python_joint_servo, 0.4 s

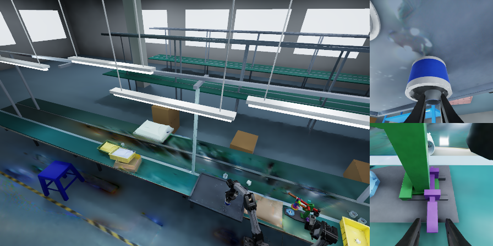R joints -20 94 19 39 -12 -10, 342 -282 30, 81 -7 -58, -9 -100 0, 37. L joints 35 131 113 -76 -14 75, 321 484 71, -21 16 -96, -64 -77 1, 20. Camera -861 589 1754, 80 25 -54, 30 -95 0
right.servo_j([-0.357, 1.635, 0.324, 0.689, -0.209, -0.168])
right.gripper.move(0.037)
left.servo_j([0.619, 2.287, 1.972, -1.322, -0.242, 1.310])
left.gripper.move(0.020)

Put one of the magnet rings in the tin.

right.servo_j([-0.355, 1.634, 0.317, 0.695, -0.206, -0.162])
right.gripper.move(0.038)
left.servo_j([0.617, 2.291, 1.938, -1.254, -0.243, 1.307])
left.gripper.move(0.035)
